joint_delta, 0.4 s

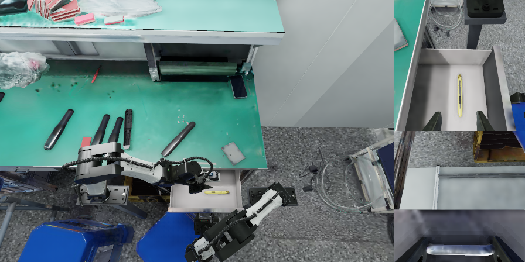R joints 123 151 76 -44 37 -47, -66 -82 -157, 71 0 -70, 0 100 1, 65. L joints -82 106 48 17 6 5, 48 -90 38, 1 -76 -65, -100 0 -1, 36. Camera -168 -17 951, 45 -2 -89, 0 -100 2

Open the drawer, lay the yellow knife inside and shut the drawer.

R443469429583517435482 L552437576275488494501
